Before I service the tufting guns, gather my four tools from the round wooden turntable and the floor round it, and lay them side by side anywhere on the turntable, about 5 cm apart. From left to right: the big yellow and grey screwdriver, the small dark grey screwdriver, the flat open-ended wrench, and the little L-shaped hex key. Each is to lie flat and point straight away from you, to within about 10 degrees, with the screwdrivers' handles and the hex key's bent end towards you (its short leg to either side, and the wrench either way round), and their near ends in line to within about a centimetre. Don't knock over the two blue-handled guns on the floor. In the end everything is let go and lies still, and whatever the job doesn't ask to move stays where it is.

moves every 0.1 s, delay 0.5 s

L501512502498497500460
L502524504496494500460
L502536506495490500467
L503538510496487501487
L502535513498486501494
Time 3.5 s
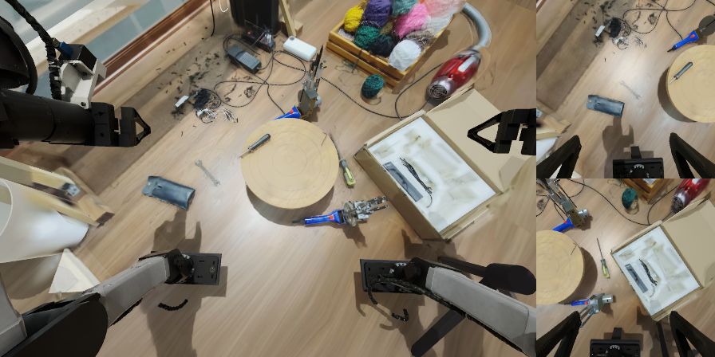C572 R603584299501587550600500498093 L427587305504589545600499495093

L501534515499485501500
L500535517499484501500
L501539517498484501500
L500528515500487501500
L500528515500487500500
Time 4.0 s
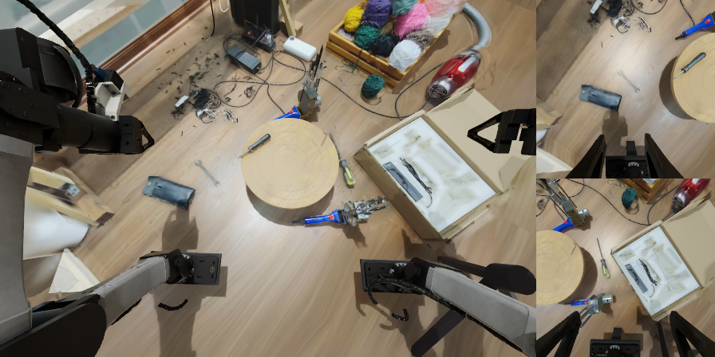C572 R603584299501587550600500498093 L429600304502594534600497501042

L501529515500486500500
L503538515497485500500
L502531512498488500500
L501531512498488500500
L501531513499487500500
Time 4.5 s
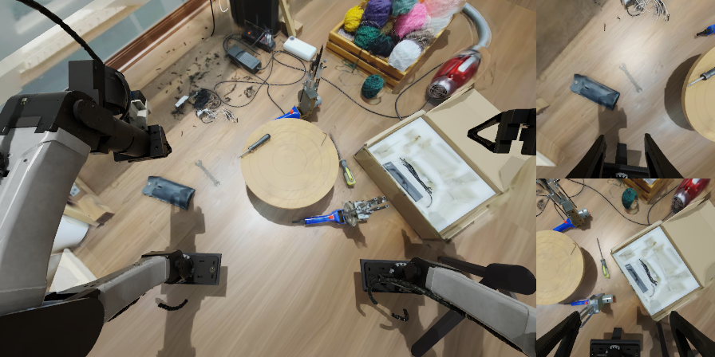C572 R603584299501587550600500498093 L430616306497596527599499517042

L503540513497486499500
L503532510497489499500
L503532510498488499500
L503532512498488499500
L505541512496486499500
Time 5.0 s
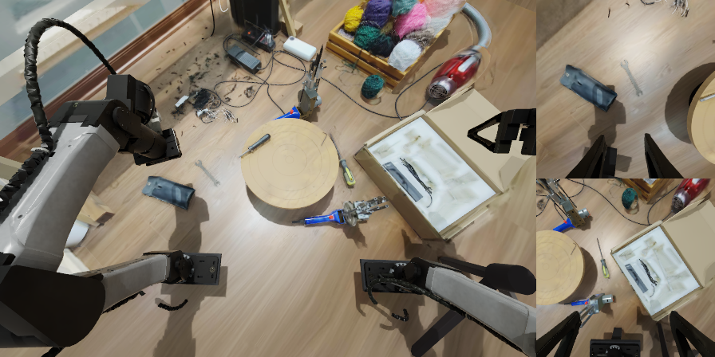C572 R603584299501587550600500498093 L431628309494598520595499530042

L503533508497489499500
L504533508497489499500
L504533509498488498500
L505542510496487497500
L505534506497489497500
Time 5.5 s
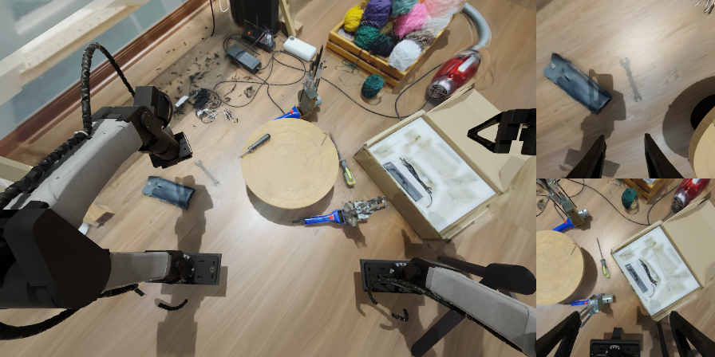C572 R603584299501587550600500498093 L433642312494599513591500543042

L506533506497489497500
L506531506498489497500
L506534507497489496500
L506531505497490496500
L505520505498492497500
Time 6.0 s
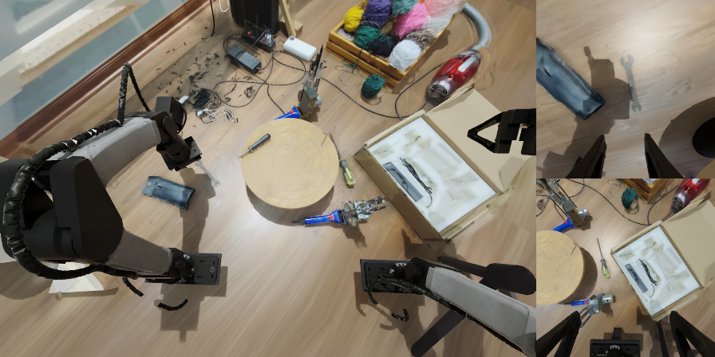C572 R603584299501587550600500498093 L433657314495600505584501554042

L504515505499494498500
L503513505500495498500
L502513505500496499500
L502513504499496499500
L502512503499497499500
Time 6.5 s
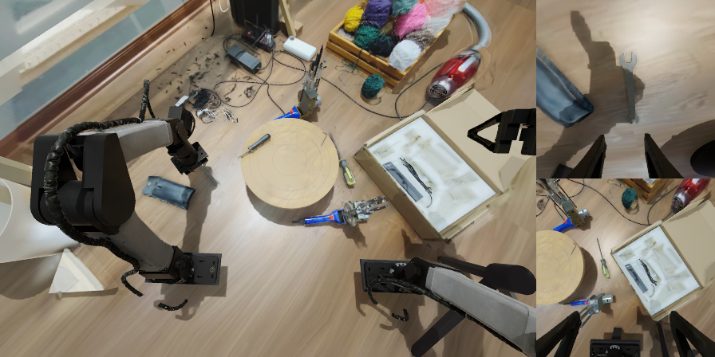C572 R603584299501587550600500498093 L435670315498600500578502563042

L502512502499497499500
L502511502499497499500
L502510502499497499500
L501508501499497499500
L501505501
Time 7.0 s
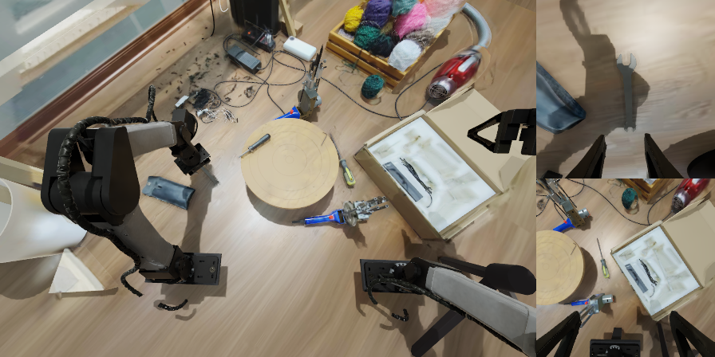C572 R603584299501587550600500498093 L435674316499600499575501566042

L501503501
L501503499
L501503499
L501503499
L501503498
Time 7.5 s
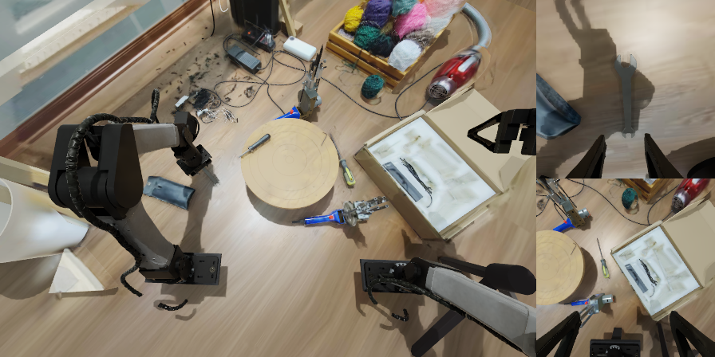C572 R603584299501587550600500498093 L435677317500600499574501567042

L500503498
L500503498
L501503498
L501503498
L501503498
L500503498
L500503498
L501503498
L501503498
L501503498
L500503498
L501503498
L501503498
L501503498
L500503498
L500503498
L500503498
L501503498
L501502498
L500505500
L500508501
L500510502
L500510504
L499509506
L499509507
L500507506
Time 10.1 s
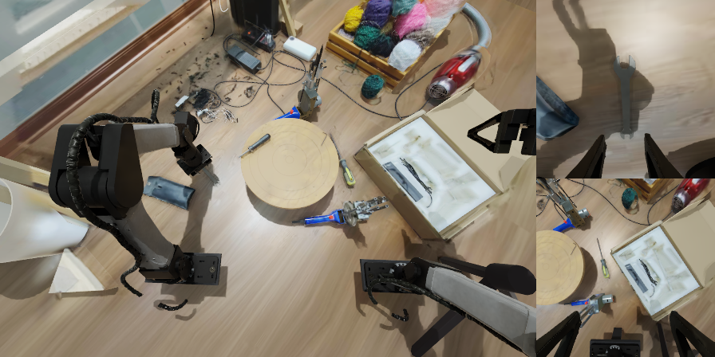C572 R603584299501587550600500498093 L436678317500600499573500568042

L500508505
L500508504
L500509504
L500510503
L500511502
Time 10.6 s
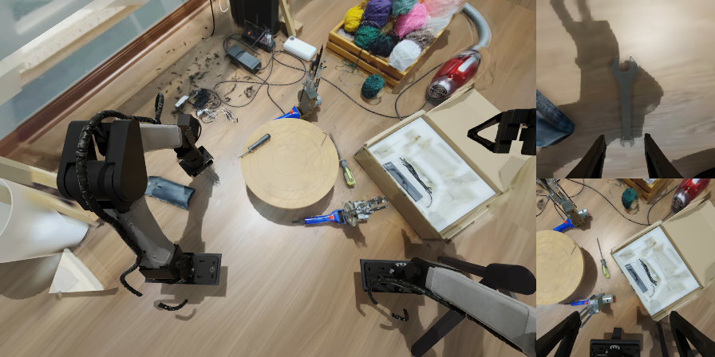C572 R603584299501587550600500498093 L436682317500600498573501568042

L500511502
L501511501
L501509500
L501509500
L500510499
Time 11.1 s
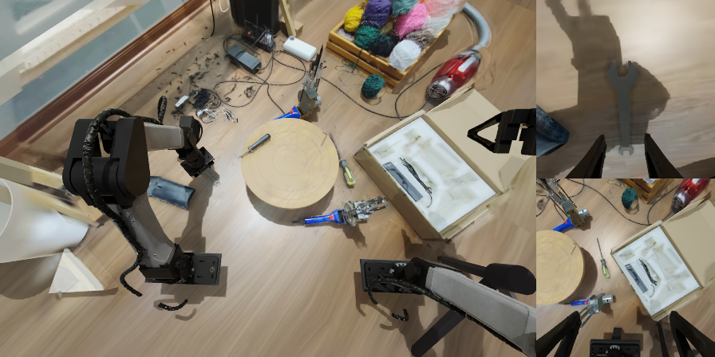C572 R603584299501587550600500498093 L436685318500600498573501568042

L500511498
L500511498
L500511498
L500511498
L500511497
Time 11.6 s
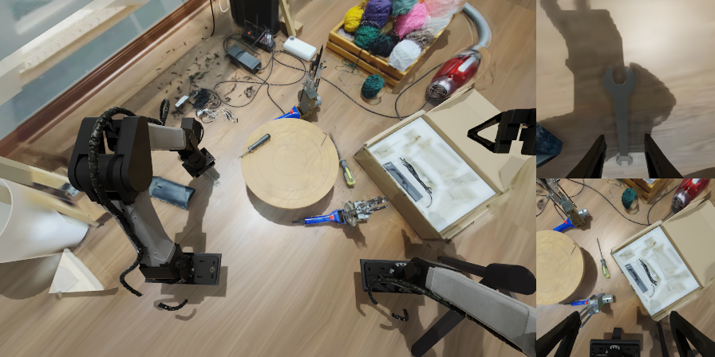C572 R603584299501587550600500498093 L436687319500600499573500568042

L500500500500500500500
hold
L500499500
L500499499
L500498499
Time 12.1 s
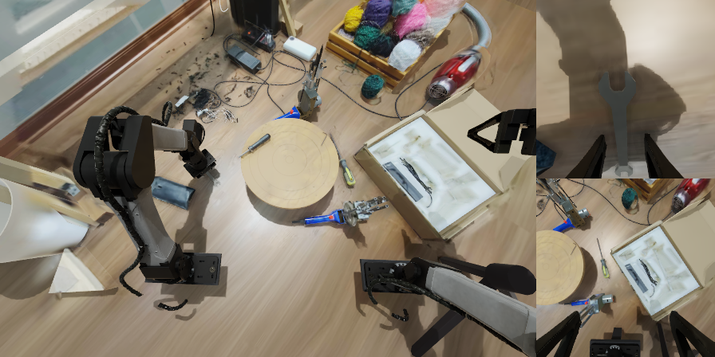C572 R603584299501587550600500498093 L436690319500600500573500568042

L500497499
L499496499
L499495498
L500495498
L500495499500500500460
L500495498500500500460
L500495499500500500479
L500495499500500500488
L499495499500500500488
L499495499500500500488
L500495499
L500497499
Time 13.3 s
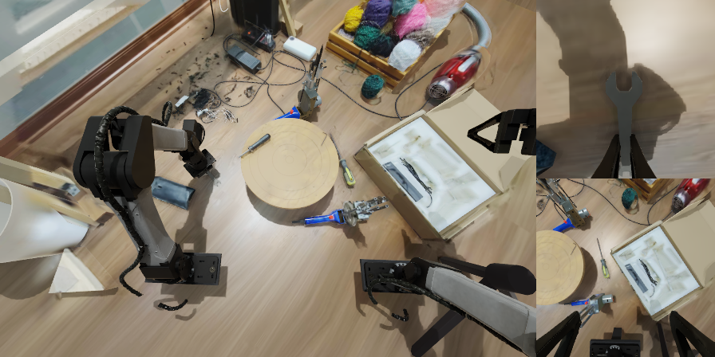C572 R603584299501587550600500498093 L436690319500600499573500568013

L500498499
L500500499
L500500500
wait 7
L500487500
L500474500
L501452500500503500490
L501432501501505500490
L506421500501509500490
L510419495499513500490
L520426484497516500490
L531433475494518500490
L538450470494516500490
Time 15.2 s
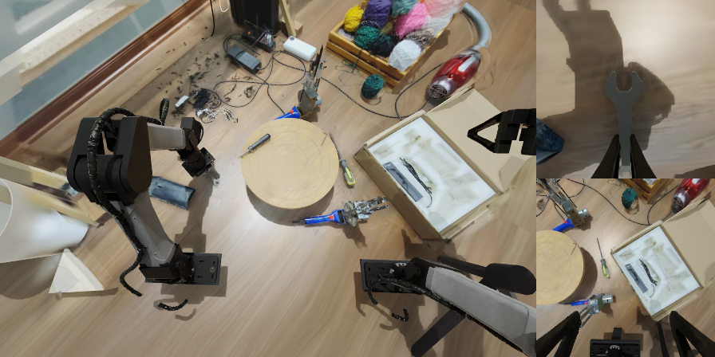C572 R603584299501587550600500498093 L436684319500600499573500568013

L540463471495514501490
L539473472495512501490
L526481480497507501490
L526485484498505500490
L530487486500505500490
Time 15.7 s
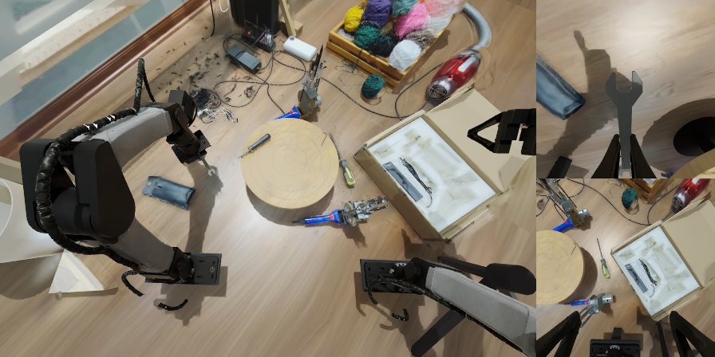C572 R603584299501587550600500498093 L442656319501600503582497556013

L538488484501507500490
L532489487501505500490
L531490489501504500490
L532491490501504500490
L539491490501505500490
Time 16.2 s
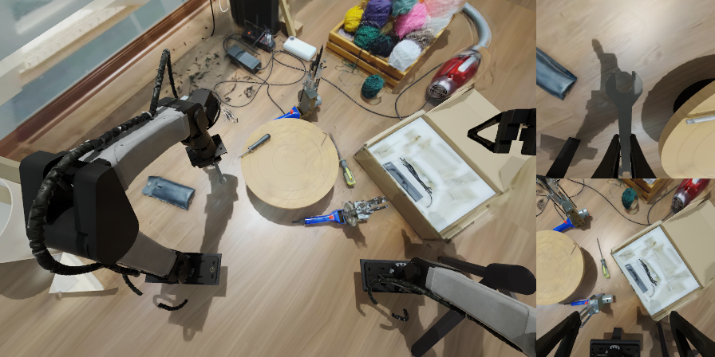C572 R603584299501587550600500498093 L456650311500600498590501543013

L533491493501505500490
L532494495500504500490
L533498495499504501490
L540499495498506501490
L533499495498505501490
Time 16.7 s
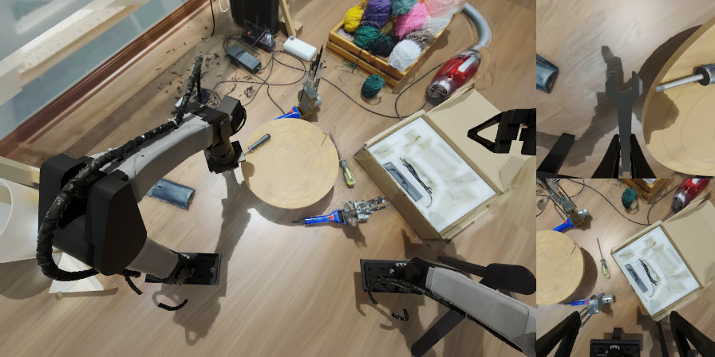C572 R603584299501587550600500498093 L470649306500600499594500533013

L532498497499505501490
L532498498498505502490
L539498500498507502490
L532499498499506502490
L530500498498505502490
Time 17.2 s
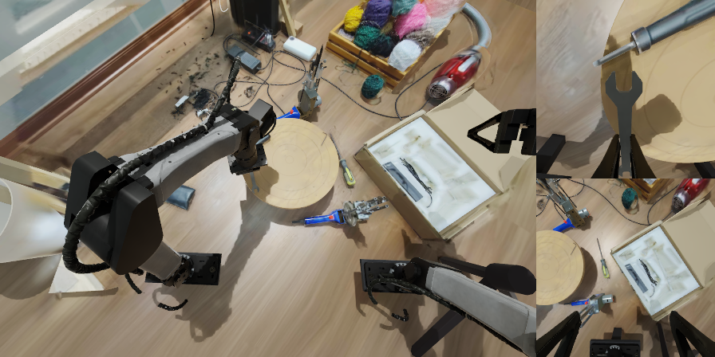C572 R603584299501587550600500498093 L486647305501600500597499523013

L530500499498505502490
L539500503498507502490
L531501500498506502490
L528504498498506503490
L524506497497506503490
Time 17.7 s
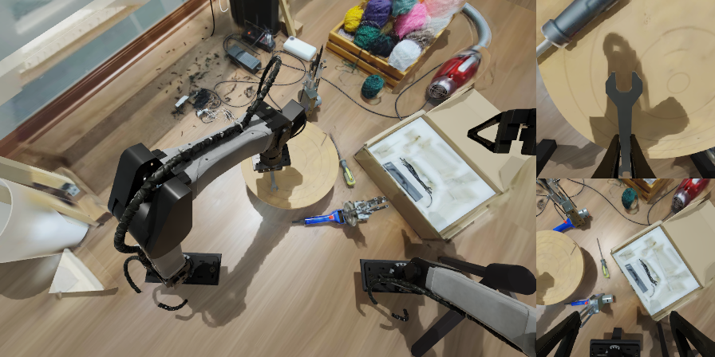C572 R603584299501587550600500498093 L500647306501600500599498514013

L526507499498506503490
L524508498498507503490
L516506496498505503490
L509507496498504503490
L504509496498504503490
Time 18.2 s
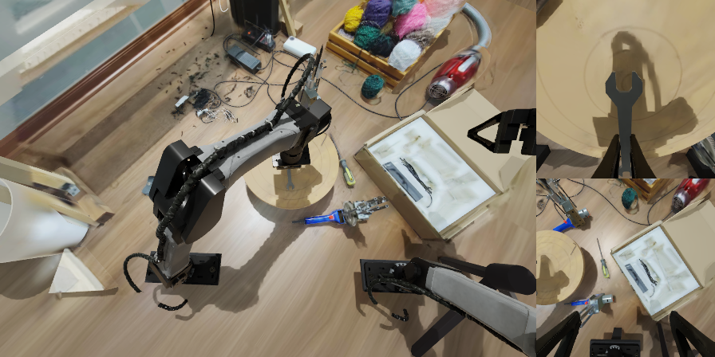C572 R603584299501587550600500498093 L514648308502600500600498506013

L503511496498504503490
L504511497499504502490
L505510497499504502490
L506509498500504501490
L507510498500504501490
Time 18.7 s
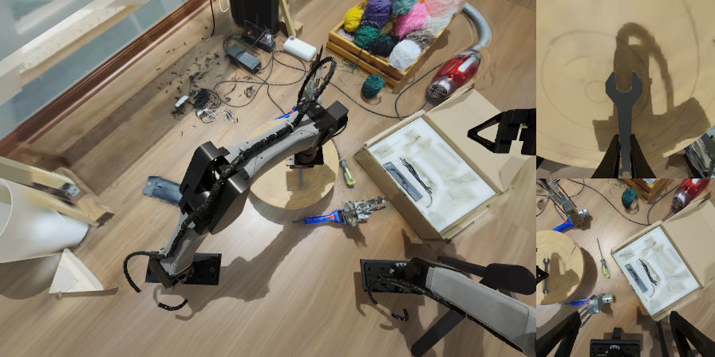C572 R603584299501587550600500498093 L523651309501600500600499501013

L506509499500503501490
L505506499
L504504500
L504501500
L504500500
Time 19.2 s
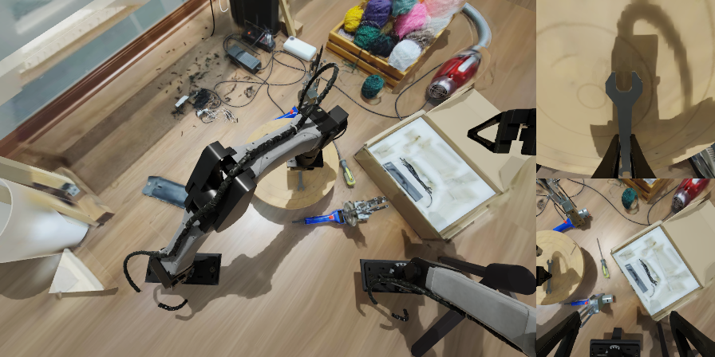C572 R603584299501587550600500498093 L523654308499600498600501500013

L504501499
L503501499
L503502499
L503502499
L503502499
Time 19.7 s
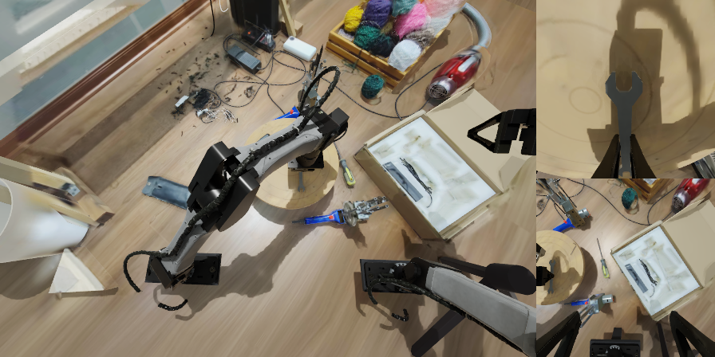C572 R603584299501587550600500498093 L524656308499600498600501499013

L503502499
L503502499
L502501499
hold
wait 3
L499500500500500500534
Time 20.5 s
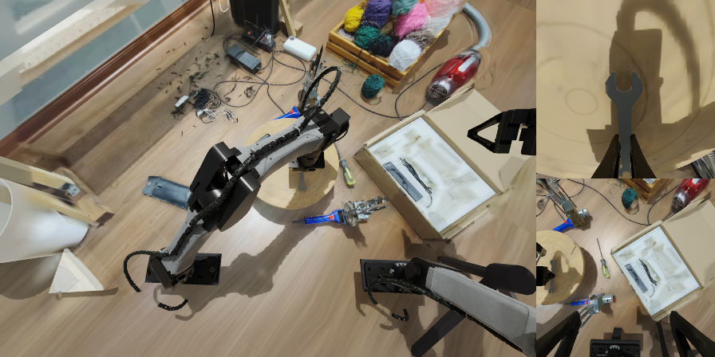C572 R603584299501587549600500498093 L525656308499600498600501498013

L498500500500500500534
L498501500500500500525
hold
L498501499
L498501499
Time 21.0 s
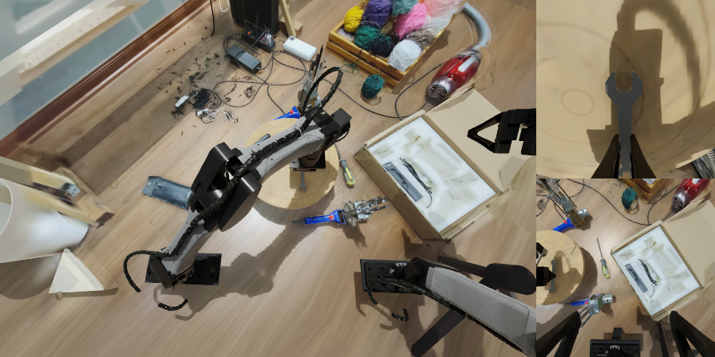C572 R603584299501587549600500498093 L525656308499600498600500497016

L496490500500502501500
L495480501499504501500
L485472511499512501500
L475469519499518501500
L463476522498522503500
L456480527497523504500
L465484520498518503500
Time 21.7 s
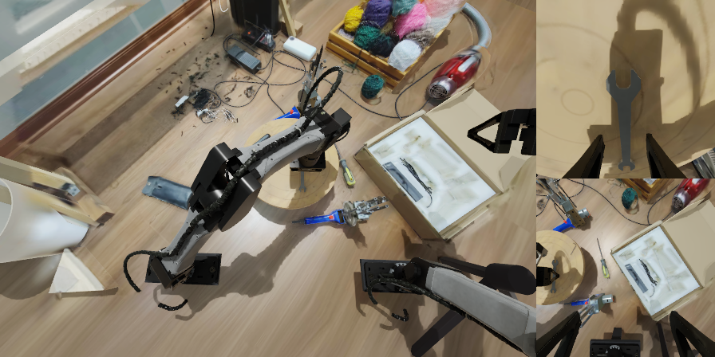C572 R603584299501587549600500498093 L526655308500600498600500496045

L469484519499520502500
L468488519498522503500
L473489515499519502500
L470489520499519502500
L465493522498520503500
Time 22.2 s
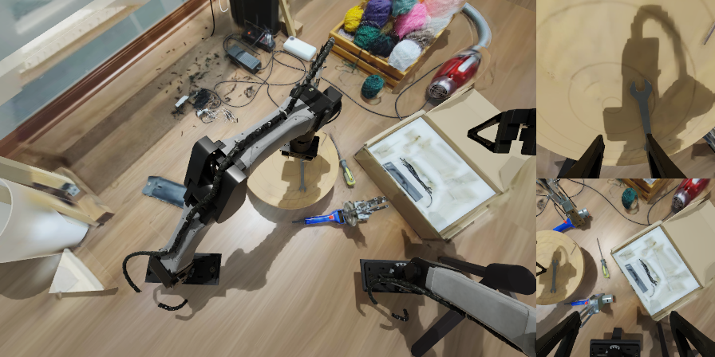C572 R603584299501587549600500498093 L518647317499600498597500476045

L471493519498517502500
L471496518499517502500
L473499514498516503500
L476500513498515503500
L479500514498513502500
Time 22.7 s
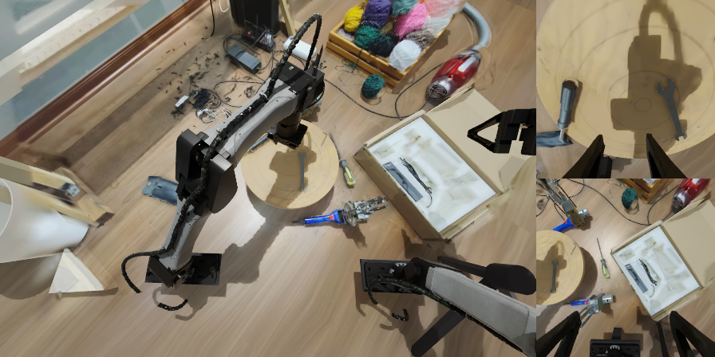C572 R603584299501587549600500498093 L509642324498600498589501454045

L483500509498509502500
L486503505498507501500
L488506503498505501500
L489508503498504501500
L488509504499503501500
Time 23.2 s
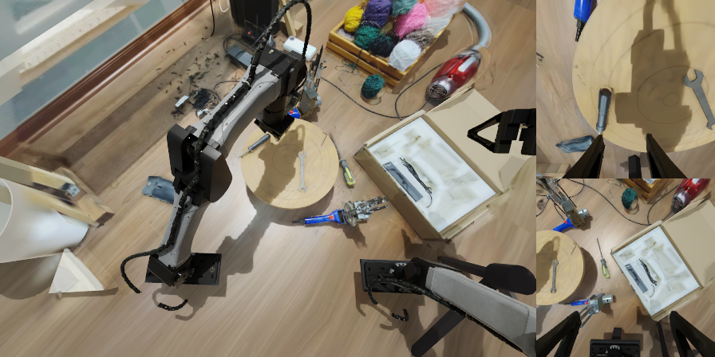C572 R603584299501587549600500498093 L500640332496600498578502438045

L488509506
L489509506500502500500
L491505507
L493503506
L494499505
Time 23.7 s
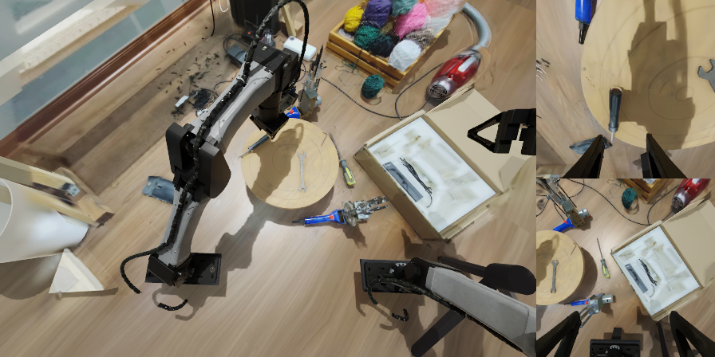C572 R603584299501587549600500498093 L497641334495600497572502431045

L496497504
L495497503
L495497502
L495497502
L495497502
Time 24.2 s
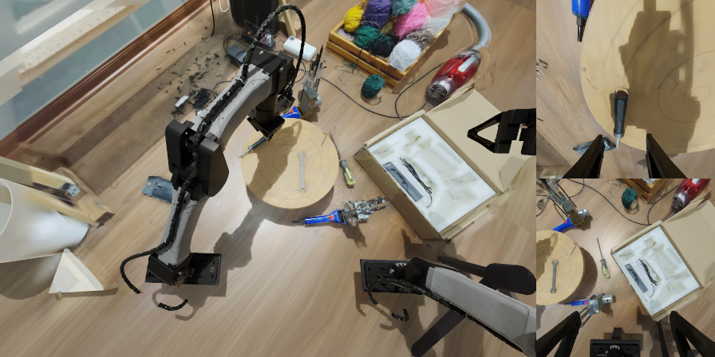C572 R603584299501587549600500498093 L494645335493600496570502429045

L495496502
L495496502
L495496502
L495496502
L496496502
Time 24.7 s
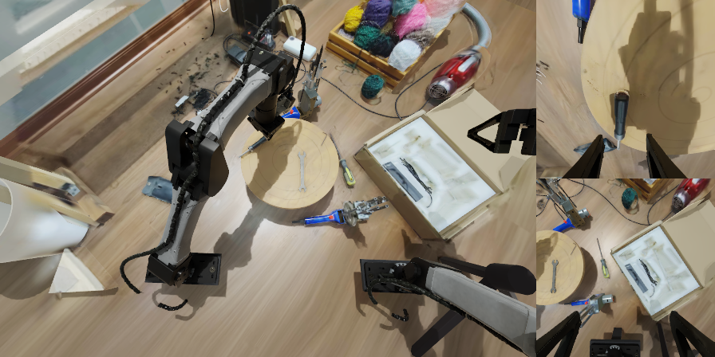C572 R603584299501587549600500498093 L494645335494600496570502428045

L498495502
L500493501
L501493500
L501493500
L501493500
L501493500
L501493500
L501493500
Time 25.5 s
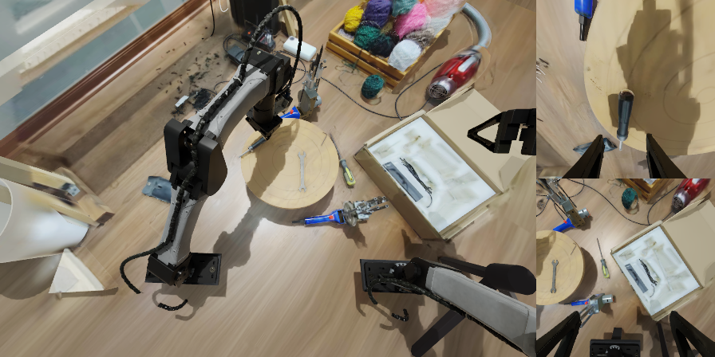C572 R603584299501587549600500498093 L493646335493600496571502429045

L501493500
L501492500
L501492500
L501492500
L501492500
L499501500498500501500
L497510499494500503500
L497510500494500502500
L495523496492500504500
L493530491490500505500
L495531491491500504500
L496530492492500504500
L496527493493500503500
L497525496495500503500
L498525496496500502500
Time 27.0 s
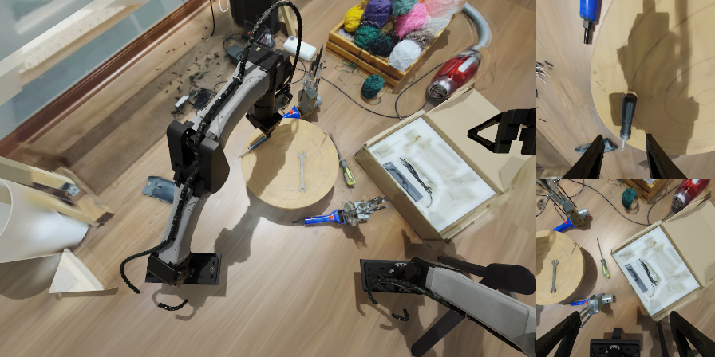C572 R603584299501587549600500498093 L493645337493600496571502429045

L498525497496500502500
L498524497497500501500
L500518499
L499515499
L501508501
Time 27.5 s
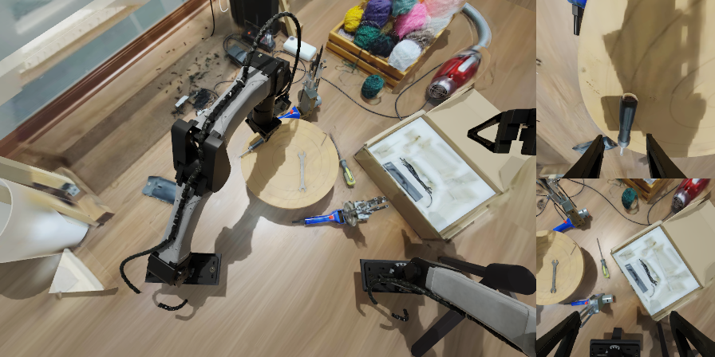C572 R603584299501587549600500498093 L492650335491599491571500429045

L501506501
L500505500
L499505499
L499505499
L499505498
